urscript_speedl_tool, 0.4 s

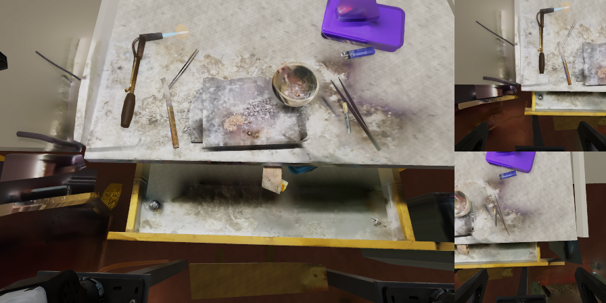R 416 191 164, 2 88 48, 100 0 -5, 95. L -295 199 182, 2 89 46, 100 -1 -1, 95. Camera 514, -2 93 36, 100 2 0

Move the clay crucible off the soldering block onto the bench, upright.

speedl(in_tool([0.015, -0.061, 0.072, 0.07, -0.01, -0.03]), a=5) # right
rq_move(27) # right
speedl(in_tool([0.000, 0.000, 0.000, 0.00, 0.00, 0.00]), a=5) # left
rq_move(0) # left
